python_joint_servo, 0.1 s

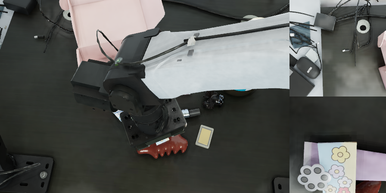R joints 76 116 81 -64 6 52, 97 11 25, 7 -16 -98, 41 -89 18, 42. L joints 12 77 97 -84 6 11, 274 351 297, 46 -1 -89, 0 -100 1, 92. Camera -98 19 556, 46 4 -89, 9 -100 0
right.servo_j([1.332, 2.016, 1.418, -1.117, 0.106, 0.908])
right.gripper.move(0.042)
left.servo_j([0.212, 1.339, 1.698, -1.461, 0.107, 0.186])
left.gripper.move(0.092)

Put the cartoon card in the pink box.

right.servo_j([1.327, 2.027, 1.425, -1.120, 0.105, 0.905])
